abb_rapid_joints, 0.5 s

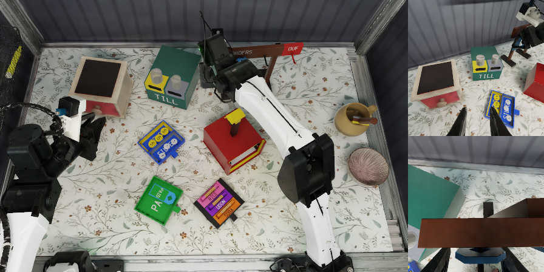R joints 29 132 125 -46 16 20, 532 -49 165, 63 6 -77, 9 -100 0, 54. L joints 2 56 42 -10 25 10, 336 247 254, 84 -39 -37, -42 -91 1, 24. Camera 1 2 928, 40 -1 -92, -1 -100 1
T_ROB_R: MoveAbsJ [29.4,131.9,124.6,-45.6,16.0,19.5], vmax, fine, tool0;
T_ROB_R: g_MoveTo 54.0;
T_ROB_L: MoveAbsJ [1.9,55.9,42.4,-9.8,25.2,9.6], vmax, fine, tool0;
T_ROB_L: g_MoveTo 23.6;

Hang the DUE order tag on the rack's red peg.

T_ROB_R: MoveAbsJ [28.7,134.3,129.4,-47.8,15.6,19.0], vmax, fine, tool0;
T_ROB_R: g_MoveTo 53.7;
T_ROB_L: g_MoveTo 24.0;
